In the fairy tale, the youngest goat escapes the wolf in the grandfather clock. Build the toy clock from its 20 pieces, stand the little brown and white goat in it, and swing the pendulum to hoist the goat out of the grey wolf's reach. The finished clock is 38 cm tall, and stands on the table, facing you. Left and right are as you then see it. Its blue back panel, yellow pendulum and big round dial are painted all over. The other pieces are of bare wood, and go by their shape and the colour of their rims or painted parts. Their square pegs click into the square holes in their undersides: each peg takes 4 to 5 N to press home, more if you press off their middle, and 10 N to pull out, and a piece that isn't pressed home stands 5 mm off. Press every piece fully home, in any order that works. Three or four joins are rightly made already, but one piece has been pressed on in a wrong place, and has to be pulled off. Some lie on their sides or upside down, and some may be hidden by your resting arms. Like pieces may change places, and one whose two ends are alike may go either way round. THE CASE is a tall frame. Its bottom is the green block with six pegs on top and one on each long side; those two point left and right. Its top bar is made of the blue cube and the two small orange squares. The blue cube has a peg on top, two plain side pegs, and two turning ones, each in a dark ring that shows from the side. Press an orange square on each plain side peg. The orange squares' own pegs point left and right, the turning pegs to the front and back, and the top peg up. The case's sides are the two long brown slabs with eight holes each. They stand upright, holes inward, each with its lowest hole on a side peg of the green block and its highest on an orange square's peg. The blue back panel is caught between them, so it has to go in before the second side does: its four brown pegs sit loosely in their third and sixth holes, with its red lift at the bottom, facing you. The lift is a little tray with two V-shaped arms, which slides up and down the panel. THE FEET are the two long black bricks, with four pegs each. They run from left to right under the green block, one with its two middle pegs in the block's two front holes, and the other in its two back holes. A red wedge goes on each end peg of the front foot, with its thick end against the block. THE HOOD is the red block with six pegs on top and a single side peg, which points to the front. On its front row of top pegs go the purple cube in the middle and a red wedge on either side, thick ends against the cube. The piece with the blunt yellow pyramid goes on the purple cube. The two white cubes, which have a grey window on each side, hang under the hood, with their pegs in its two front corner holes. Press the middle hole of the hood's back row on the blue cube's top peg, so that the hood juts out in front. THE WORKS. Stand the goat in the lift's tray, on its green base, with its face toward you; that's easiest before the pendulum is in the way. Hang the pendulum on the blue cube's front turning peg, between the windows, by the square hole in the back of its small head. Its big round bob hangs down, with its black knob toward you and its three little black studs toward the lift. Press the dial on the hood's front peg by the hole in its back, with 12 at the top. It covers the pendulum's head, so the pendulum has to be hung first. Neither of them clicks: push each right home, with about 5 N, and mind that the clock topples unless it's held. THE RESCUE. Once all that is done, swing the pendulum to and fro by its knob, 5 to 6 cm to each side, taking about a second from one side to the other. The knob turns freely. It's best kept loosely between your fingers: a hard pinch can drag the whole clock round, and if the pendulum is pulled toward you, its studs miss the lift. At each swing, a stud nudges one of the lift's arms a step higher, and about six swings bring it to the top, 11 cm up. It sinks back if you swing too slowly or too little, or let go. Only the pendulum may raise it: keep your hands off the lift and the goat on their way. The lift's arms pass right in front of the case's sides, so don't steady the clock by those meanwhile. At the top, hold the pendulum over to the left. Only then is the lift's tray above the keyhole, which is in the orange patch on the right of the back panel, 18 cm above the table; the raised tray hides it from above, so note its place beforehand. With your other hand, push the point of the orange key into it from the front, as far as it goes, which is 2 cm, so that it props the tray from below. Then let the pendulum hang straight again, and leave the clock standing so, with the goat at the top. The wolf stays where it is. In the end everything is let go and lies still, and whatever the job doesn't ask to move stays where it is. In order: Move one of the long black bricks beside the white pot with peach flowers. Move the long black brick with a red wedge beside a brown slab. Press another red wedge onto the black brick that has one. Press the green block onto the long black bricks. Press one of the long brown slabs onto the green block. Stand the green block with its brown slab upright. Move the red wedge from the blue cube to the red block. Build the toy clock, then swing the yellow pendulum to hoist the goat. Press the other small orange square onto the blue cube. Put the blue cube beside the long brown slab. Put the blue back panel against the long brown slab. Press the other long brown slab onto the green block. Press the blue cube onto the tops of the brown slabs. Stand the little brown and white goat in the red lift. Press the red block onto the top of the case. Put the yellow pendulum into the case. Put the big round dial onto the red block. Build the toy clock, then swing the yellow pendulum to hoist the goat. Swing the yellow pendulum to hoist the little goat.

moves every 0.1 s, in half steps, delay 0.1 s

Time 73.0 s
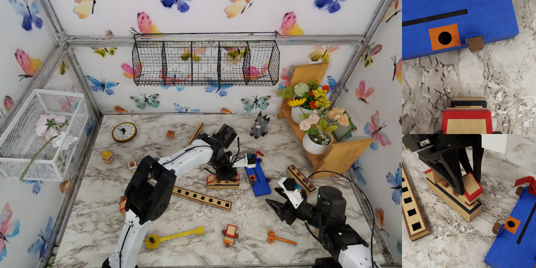C550 R558687342438540567573499568054 L532701366552586501500501400031

L504498496
L504498496
L503500495
L502500496
L503498497
L503500495
L503500495
L503500495
L503498495
L503502495499500501490
L502504496
L502506496
L502508496
L502508496
L502508496
L502508496
L503506497
L501506499
L501504499
L501504499
L501504499
L501504499
L501504499
L501504499
L501504499
L501504499
L501504499
L501504499
L503506497
L503506497
L503508497
L503510497
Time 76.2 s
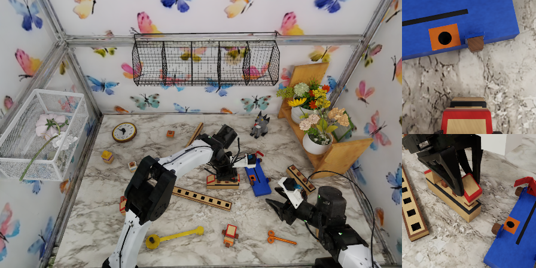C550 R558686342438540568573499568054 L533701366552586501501501400031

L503510497
L501510499
L500510497
L499510499
